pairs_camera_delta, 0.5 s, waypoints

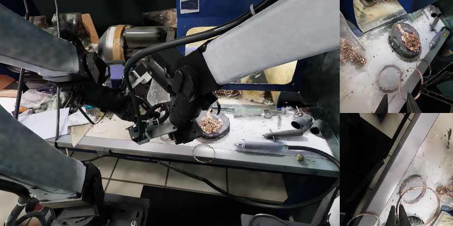R 7 59 464, -21 53 82, -38 -82 43, 3. L -51 5 490, 81 31 50, 47 15 -87, 22. Camera 430, -9 -71 -70

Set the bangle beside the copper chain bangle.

R: position x=+0 y=+0 z=+0 grip=-2 | L: position x=+24 y=+14 z=+15 rotation rx=+0.2 ry=-0.1 rz=-0.4 grip=+1
